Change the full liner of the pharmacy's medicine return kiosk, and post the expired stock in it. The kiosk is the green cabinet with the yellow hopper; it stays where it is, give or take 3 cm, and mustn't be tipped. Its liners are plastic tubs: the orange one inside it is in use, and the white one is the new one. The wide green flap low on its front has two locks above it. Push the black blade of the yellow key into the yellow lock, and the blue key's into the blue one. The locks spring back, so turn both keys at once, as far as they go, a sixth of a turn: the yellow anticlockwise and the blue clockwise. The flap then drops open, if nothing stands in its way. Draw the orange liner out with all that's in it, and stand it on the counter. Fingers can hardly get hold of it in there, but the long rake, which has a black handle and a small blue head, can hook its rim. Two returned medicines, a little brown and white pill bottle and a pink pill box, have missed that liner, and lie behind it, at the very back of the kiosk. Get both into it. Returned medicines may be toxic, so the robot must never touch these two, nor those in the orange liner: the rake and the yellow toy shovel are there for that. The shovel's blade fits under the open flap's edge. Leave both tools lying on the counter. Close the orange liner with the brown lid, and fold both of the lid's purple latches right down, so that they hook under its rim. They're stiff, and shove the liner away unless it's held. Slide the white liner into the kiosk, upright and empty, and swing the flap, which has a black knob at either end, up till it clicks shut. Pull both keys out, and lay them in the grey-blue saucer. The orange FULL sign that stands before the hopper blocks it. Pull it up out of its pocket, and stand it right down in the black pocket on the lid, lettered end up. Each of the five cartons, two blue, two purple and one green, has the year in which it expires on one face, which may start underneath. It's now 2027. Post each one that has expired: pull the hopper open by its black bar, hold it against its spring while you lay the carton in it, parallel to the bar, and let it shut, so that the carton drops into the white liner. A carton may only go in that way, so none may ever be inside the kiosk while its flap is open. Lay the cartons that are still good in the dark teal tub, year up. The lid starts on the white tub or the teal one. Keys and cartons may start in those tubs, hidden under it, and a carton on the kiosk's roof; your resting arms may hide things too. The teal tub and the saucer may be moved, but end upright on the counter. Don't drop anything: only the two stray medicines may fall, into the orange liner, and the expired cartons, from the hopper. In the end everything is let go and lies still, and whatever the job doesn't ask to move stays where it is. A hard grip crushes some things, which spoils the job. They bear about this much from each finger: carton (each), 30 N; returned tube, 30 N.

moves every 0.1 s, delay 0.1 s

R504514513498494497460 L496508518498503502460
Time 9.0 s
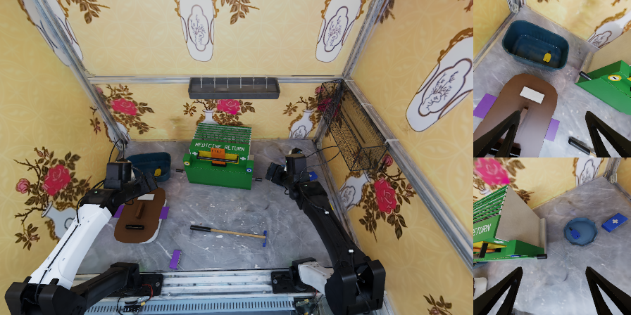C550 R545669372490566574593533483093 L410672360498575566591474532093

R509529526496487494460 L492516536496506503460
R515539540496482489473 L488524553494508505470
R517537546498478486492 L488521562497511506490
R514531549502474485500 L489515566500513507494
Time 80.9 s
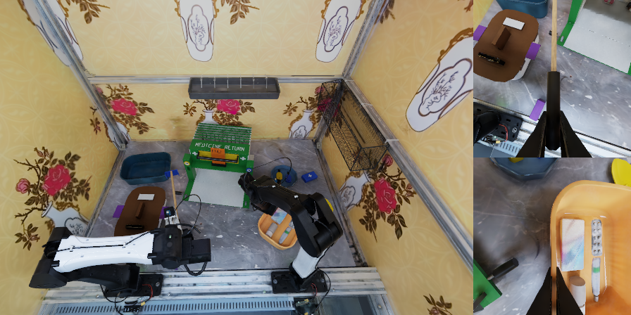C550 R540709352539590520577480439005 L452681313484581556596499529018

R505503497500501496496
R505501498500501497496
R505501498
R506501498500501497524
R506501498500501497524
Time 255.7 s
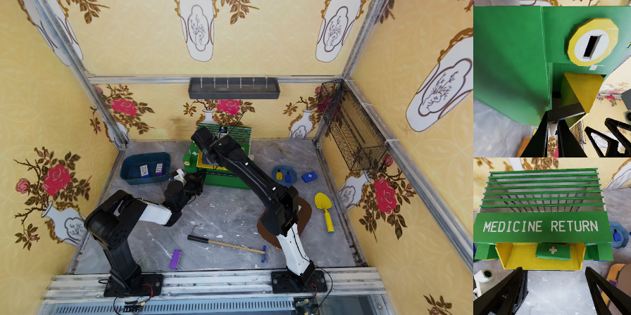C550 R488662385507578562599501487091 L466684386547507588502400506012

R502503497
R503502499
R502501500
hold
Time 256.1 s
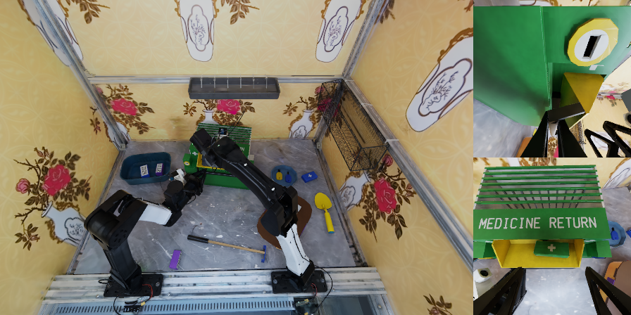C550 R488662384509578562599499486091 L466684386547507588502400506012

hold
L500502500
hold
R492508484500491502500 L500497500
R486517467500484503500 L500492500
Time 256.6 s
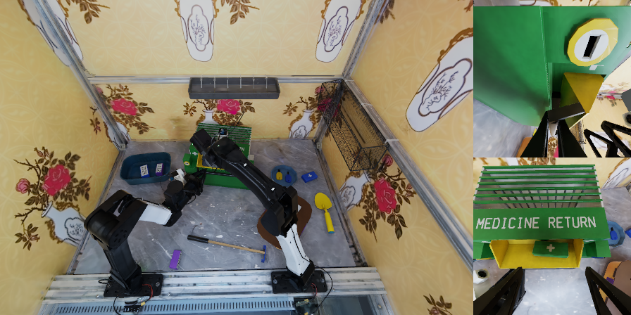C550 R488663384510578562599498486091 L466684386547507588502400506012

R484521447499476503500 L500488499
R478511441500472506500 L500485499
R477507441501471506500 L500485500
R478511441500471505500 L500484501
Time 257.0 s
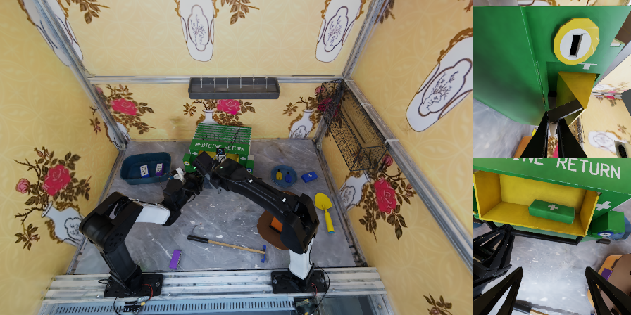C550 R489674365502581559600494506091 L466681386547507588503400507012

R479516440499471504500 L501482502
R479519439498471503500 L501480503
R479518439498471503500 L501477504
R479517439498471504500 L501474506
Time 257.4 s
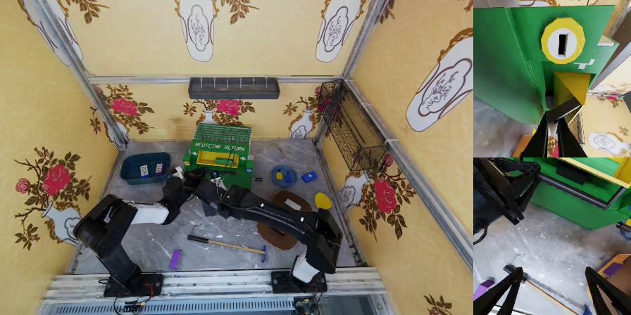C550 R486681344487582555594493533091 L466680386547510588504401509013

R476518439497470504500 L502472508503499498500
R472518439496469504500 L502469510504499498500
R460524443495466502500 L502467512505499497500
R451530446494464500500 L503464514506499497500
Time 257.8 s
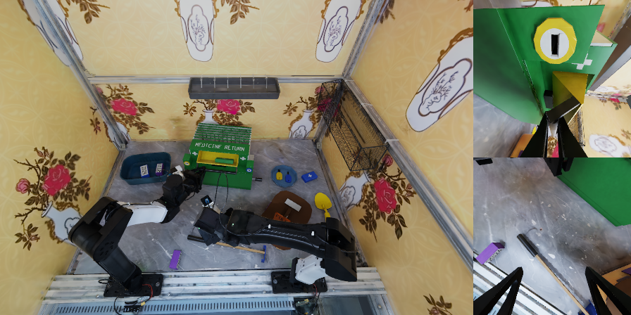C550 R482688324472584546580494560091 L466678386547514587505401513013

R437526456494462501495 L503462517507499497500
R428523462494461502495 L504461520508499497500
R422518468494460504494 L504461523508499496500
R418511470495459506500 L504463525507499496500
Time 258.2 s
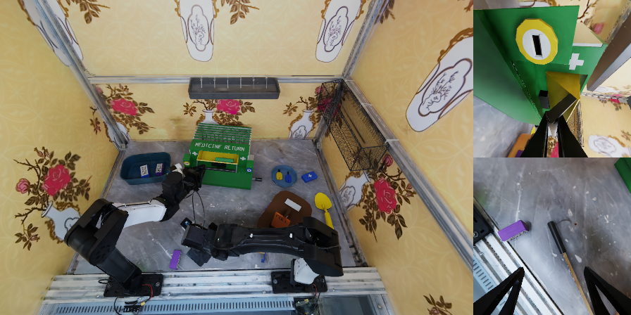C550 R467699311463588530555495583087 L466675387546513588505401512013

R423506472497461506500 L504472521505499497500
R431505474498463504500 L503483515503500497500
R453501480498473504500 L502489510502500498500
R472498486498482504500 L502490509502500498500
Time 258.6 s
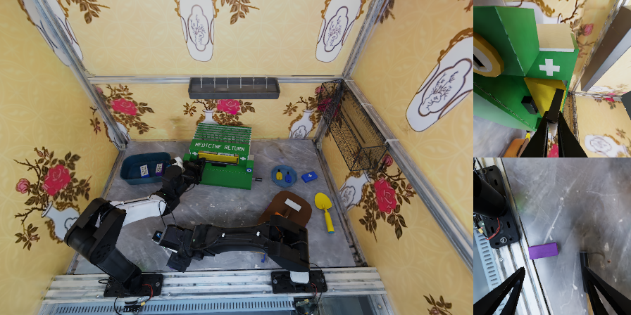C550 R447703305455588514526498597085 L466669391546510588505401509013

R488499490498489503500 L502490509502500498500
R490498492498492502500 L502490509502500498500
R491498493498494502500 L502492507502500498500
R491498494498495502500 L502495504
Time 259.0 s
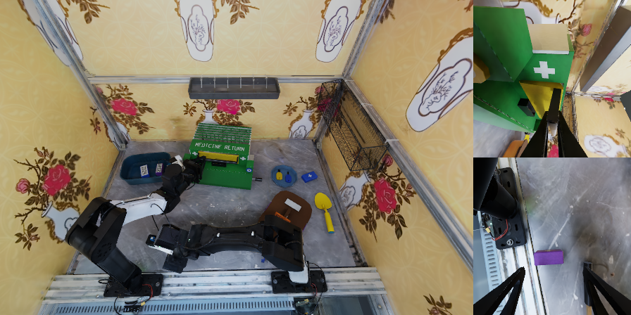C550 R444703304453588511518497598085 L467668392546509588504400508013

R492499495498496502500 L501497502
R494501497498497501500 L501498500
R496502498 L501498500
R498501500
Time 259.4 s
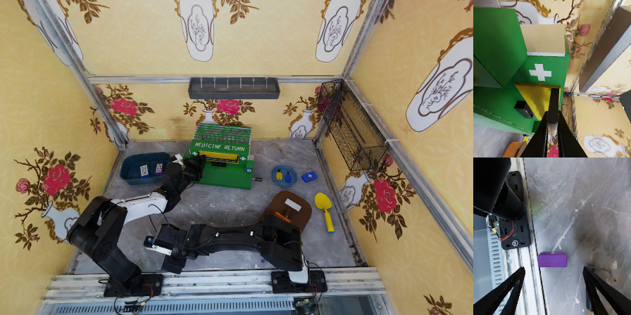C550 R442702302452587507513499599085 L467667393546508588504400507013

hold
R499498502
hold
hold
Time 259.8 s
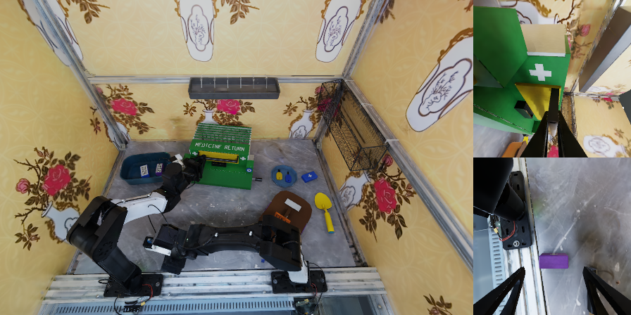C550 R442702302451587506513500599085 L467667393546508588504400507013

hold
hold
hold
R500511500 L500501496
R498521500 L499503492
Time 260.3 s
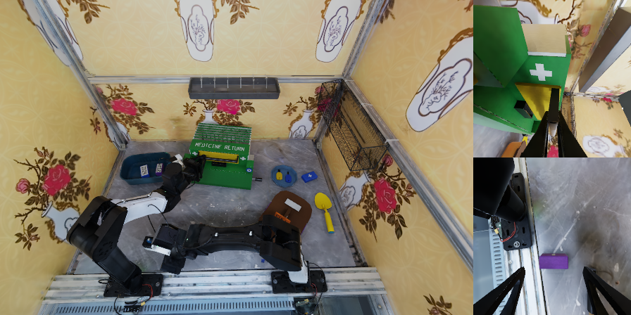C550 R441702302451587506513500599085 L467667393546508588503400508012

R499527500 L498505489
R502531500 L497508487
R504529500 L496509487
R502525500 L496511487
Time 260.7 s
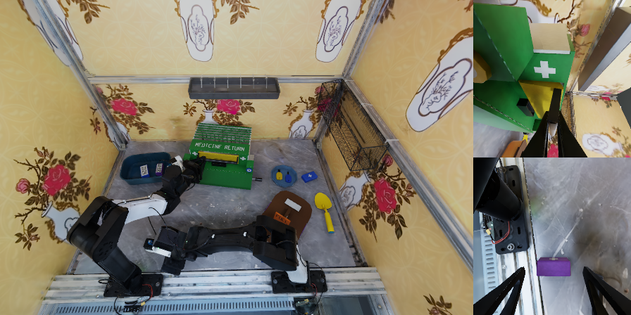C550 R440708302451587506513500599085 L467668392547506588502400506012

R502524500 L496512487
R502524500 L497512487
R503519500 L497513488
R503513500 L497513489
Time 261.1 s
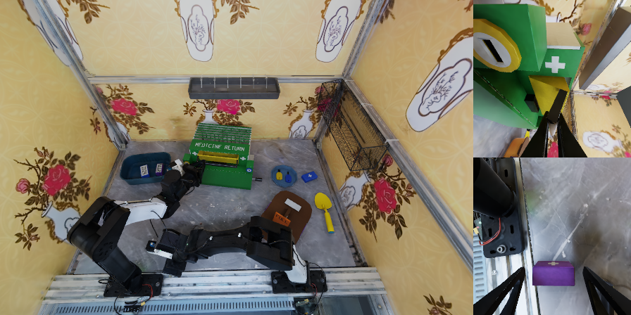C550 R440714302451587506513500599085 L466671389547506588502400506012

R504508500 L497513490
R504507500 L497512492
R506508499 L498508493
R506508499 L498504495
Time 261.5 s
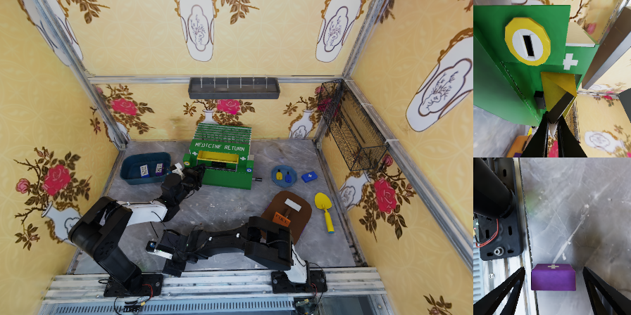C550 R439715302450586507513500599085 L466675387547508588502400507012

R506507499 L498502496
R503504499 L498501496
R502502500 L498501496
L498500496
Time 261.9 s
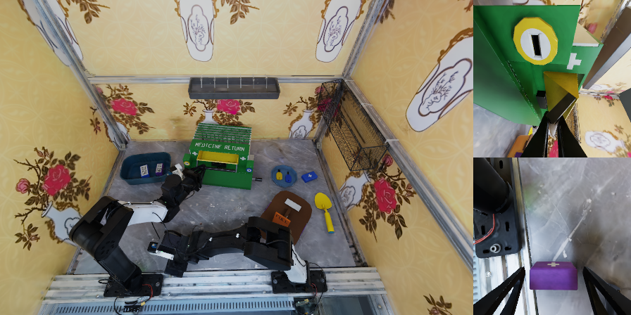C550 R441716302451587506513500599085 L466676387547508588502400508012

L498499496
L498498497
L498497497
L498497497
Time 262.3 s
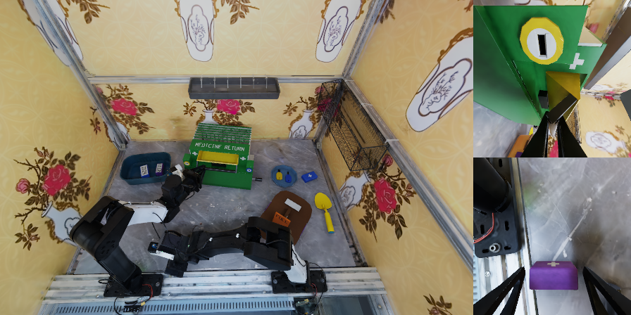C550 R441717302451587506513500599085 L466676387547509588502400508012

L498497497
L498497497
L498497497
R500500500500499500495 L498497497
R500500500500499500495 L498497497
R500500500500500500494 L499497497
R500500500501500500494 L498497497
R500500501501500500494 L498497497
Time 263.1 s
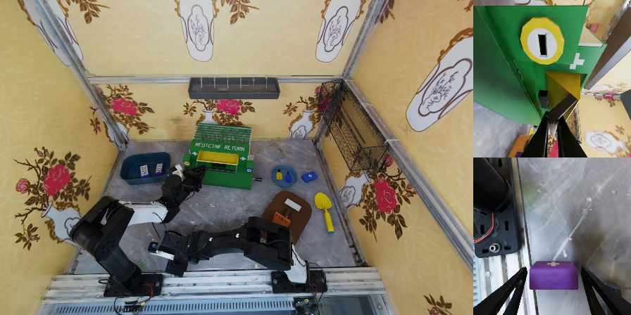C550 R441717302451587506513500599078 L466676387547509588502400508012

R500500500500500500494 L498497497
R500500500500499500494 L498497497
R499500500500499501494 L498497497
R499499500500500501494 L498497497
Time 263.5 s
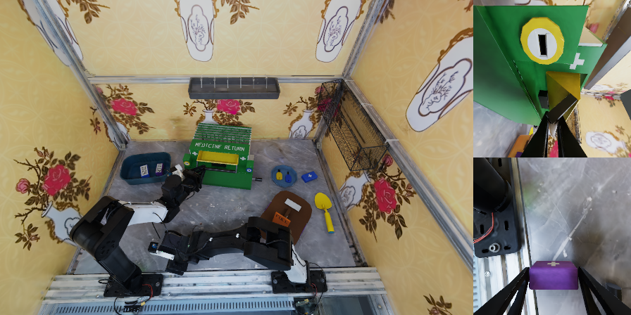C550 R441717302451587506513500599069 L466677386547509588502400508012

R500500500500500500494 L499497497
R500499500500500500494 L498497497
R499499500500500500494 L498497497
R500499500500500500495 L498497497
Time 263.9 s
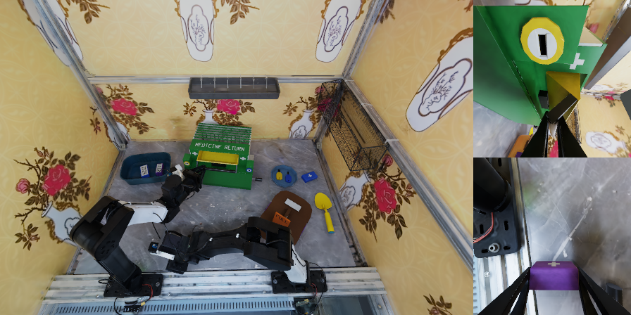C550 R441717302451587506513500599064 L466677386547509588502400508012

R499499500500500500495 L498497497
R500499500500500500507 L498500496
L498504496
L498506496
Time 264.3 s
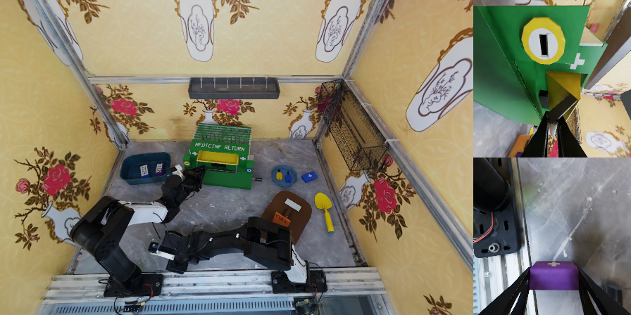C550 R441717302451587506513500599063 L466677386547509588502400508012

L498507496
L498507496
L498508497
L498509497
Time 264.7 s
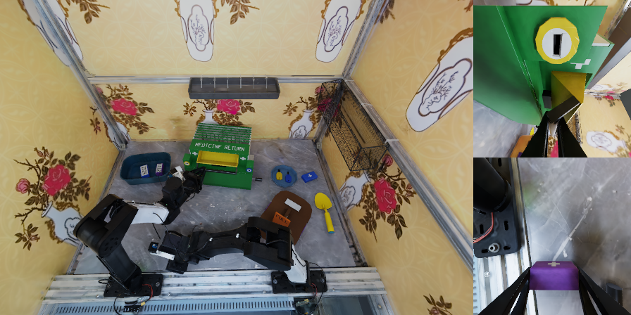C550 R441717302451587506513500599063 L466679386547507588502400507012

L498510498
R498475500501500502500 L498511499
R497452501501500503500 L499513500
R514443505504511503500 L499514501
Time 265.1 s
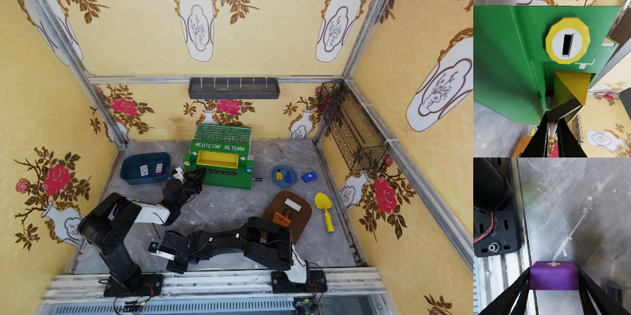C550 R441716302452588506513500599063 L466681386547506588502400506012

R531438509506521504500 L499514502
R553443511507533503500 L499510502
R567454511505540502500 L499506501
R563456526503542502500 L498504501
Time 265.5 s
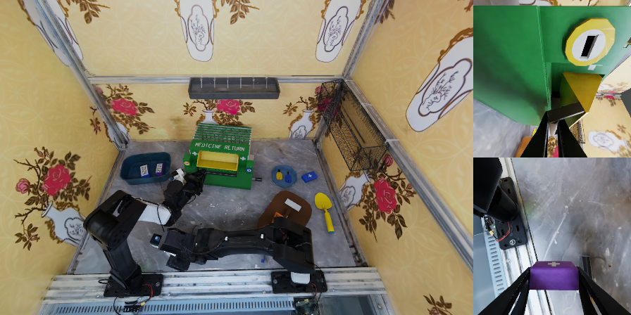C550 R449698303450585519530497595063 L466683386547506588502400506012

R554451540502541505500 L498503501
R541451554501533505500 L498503501
R533451562501527505500 L498503501
R527457565502522503500 L498503501
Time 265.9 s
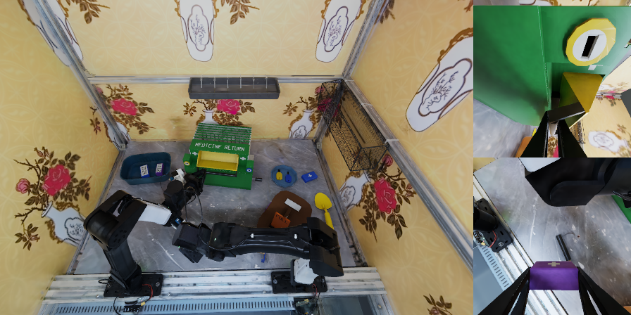C550 R463685313457583535560497580063 L466683386547506588502400506012

R525464563502519500500 L499504500
R526467563503521499500 L499503500
R527469566504523499500 L500503500
R528475567504526498500 L499503500
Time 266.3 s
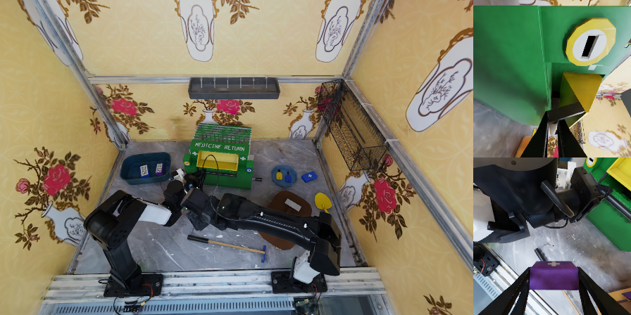C550 R470672334463581546577499564063 L466683386547506588502400506012

R529478567504529499500 L500503500
R530480567504532499500 L500503500
R531483566504535499500 L500503500
R534486566503538499500 L500503500
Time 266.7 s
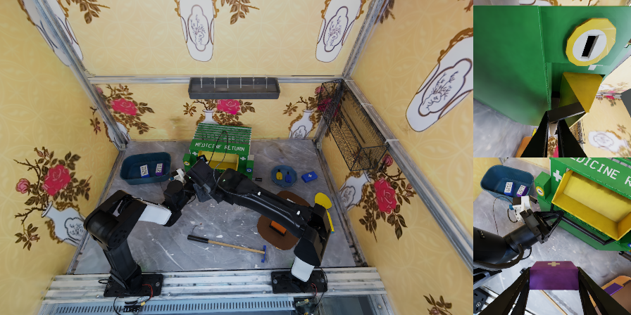C550 R476665356477579557592498540063 L466683386547506588502400506012

R537489564502540498500 L500503500
R530491562503539500500 L500503500
R522493560504536502500 L500503500
R516497537503526501500 L500503500
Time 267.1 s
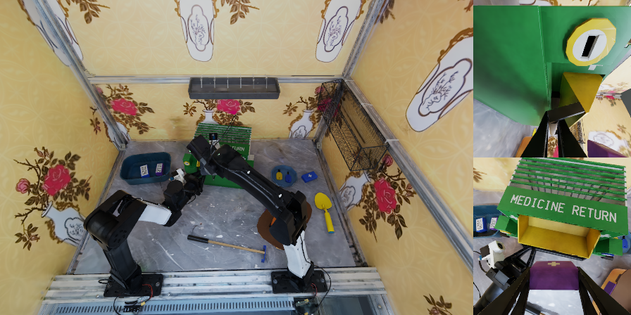C550 R481661378497577563600500504063 L466683386547506588502400506012

R515501516501516499500 L500503500
R516502500500509497500 L500503500
R512497499501506498500 L500502500
R509495501502504498500
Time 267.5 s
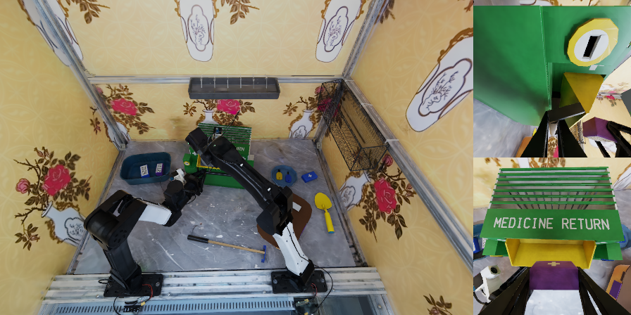C550 R483662385506578563599501490063 L466684386547507588502400506012

R508495501502504498500
R507495502503503499500
R504495502502502500500
R502498501
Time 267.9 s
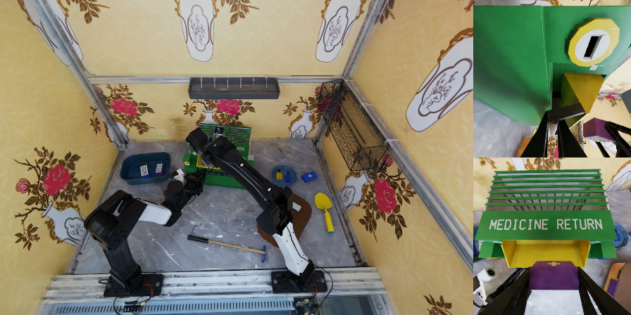C550 R485661385509577563599500487063 L466684386547507588502400507012

R501498501
R501498501
R501498501
R501498501
R500498500
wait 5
R501504505501499501500
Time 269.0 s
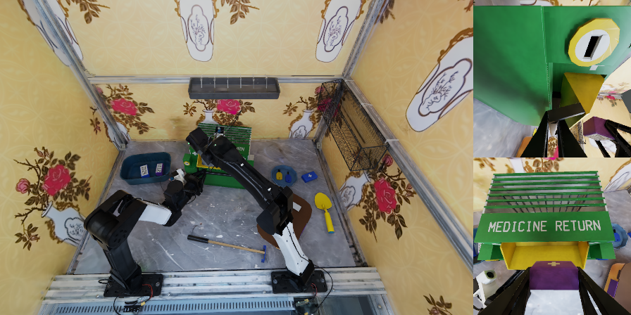C550 R485661385509576564599500486063 L466684386547507588502400507012

R502510510502498503500
R503514512501498503500
R501513512501498503500
R495512510502497503500
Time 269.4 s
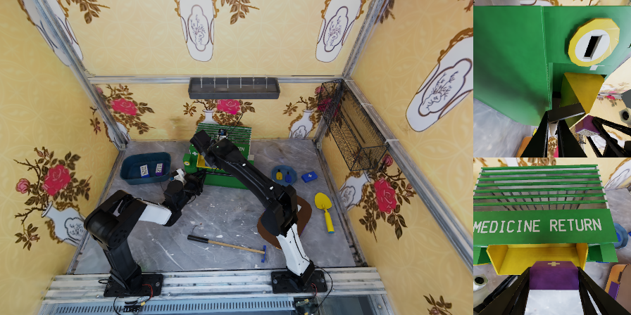C550 R488665387510576564599500485063 L466684386547507588502400507012

R493513506501497503500
R493510505501498501500
R494505506501499500500
R496502505500499500518
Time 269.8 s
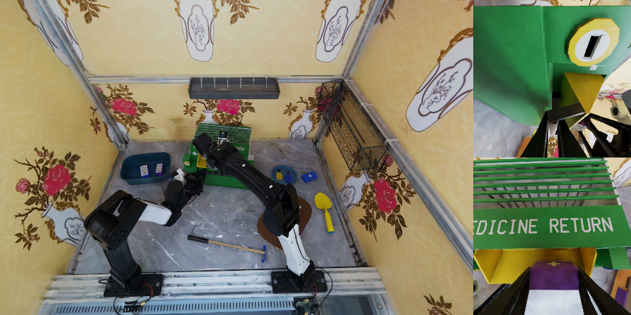C550 R488670389509576564599501485063 L466684386547507588502400507012

R497503504500499499518
R497503503500499499511
R497503504
R497503503
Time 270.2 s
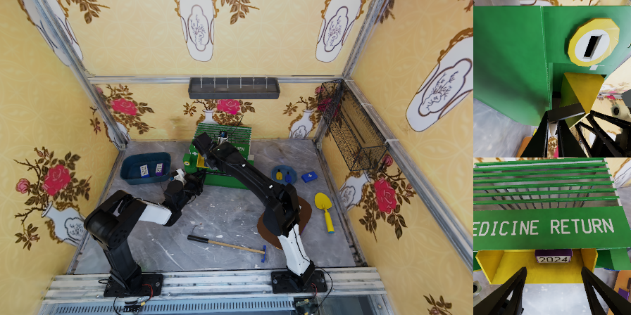C550 R488669389509576565599501485080 L466684386547507588502400507012

R497503503
R497487492500498500500
R498471481
R500469478
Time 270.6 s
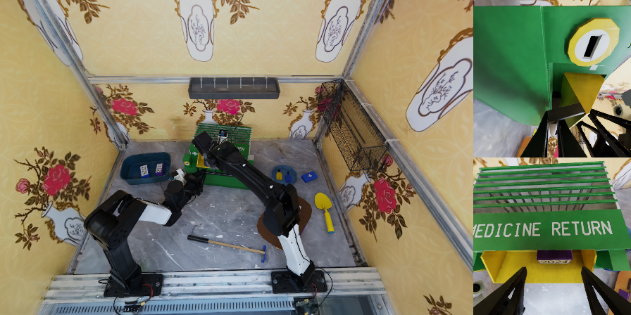C550 R487667389508575566599502485080 L466684386547507588502400507012

R503472479498500498500
R505487483497501497500
R506497488497502497500
R505509492496502496500
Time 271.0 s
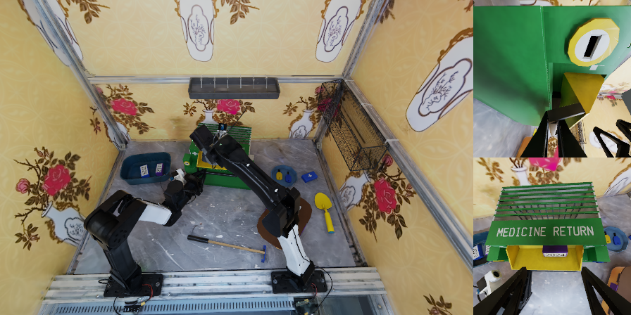C550 R487656386506574567599504487080 L466684386547507588502400506012

R503510493496501497500
R501508494497501497500
R500508495498501498500
R499507496
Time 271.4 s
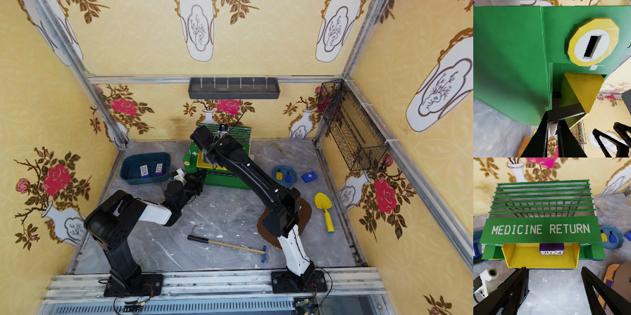C550 R488657385508575566599502486080 L466684386547507588502400506012

R499506498
R500506499
R500506500
R500504500
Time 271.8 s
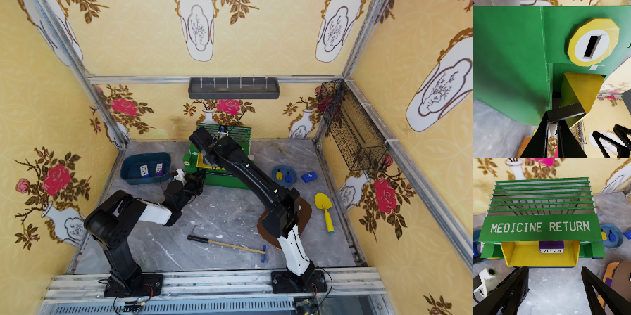C550 R488658384509575565599501485080 L466684386547507588503400506012

R500503501
R500502500
R500502501
hold
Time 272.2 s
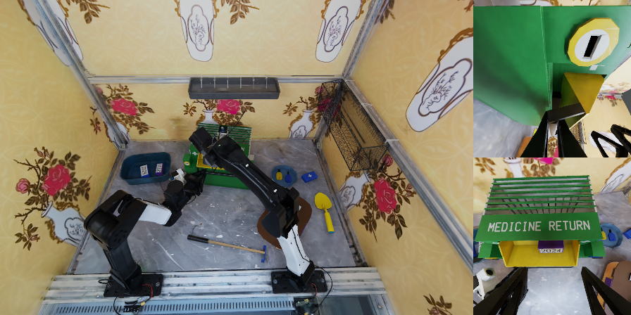C550 R488659384509576565599500485080 L466684386547507588503400506012

hold
hold
hold
R514502501504498503512 L500496500
R528505501507496506512 L500491500
